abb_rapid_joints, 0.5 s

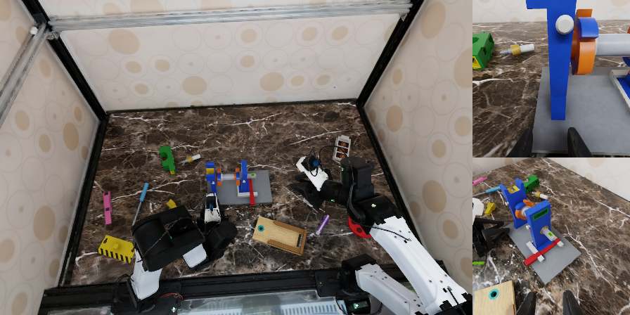R joints 13 51 38 -24 -30 -21, 255 -158 199, 56 65 -51, 76 -65 0, 23. L joints -61 112 21 58 -59 -28, 277 102 33, 96 3 -28, 3 -100 -2, 33. Camera -113 46 927, 54 -4 -84, -7 -100 0
T_ROB_R: MoveAbsJ [13.4,50.6,38.2,-24.3,-30.0,-21.0], vmax, fine, tool0;
T_ROB_R: g_MoveTo 23.1;
T_ROB_L: MoveAbsJ [-61.3,112.4,21.4,57.6,-58.6,-28.2], vmax, fine, tool0;
T_ROB_L: g_MoveTo 32.8;

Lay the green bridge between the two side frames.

T_ROB_R: g_MoveTo 23.9;
T_ROB_L: MoveAbsJ [-61.3,111.6,21.3,60.0,-57.3,-26.4], vmax, fine, tool0;
T_ROB_L: g_MoveTo 33.6;
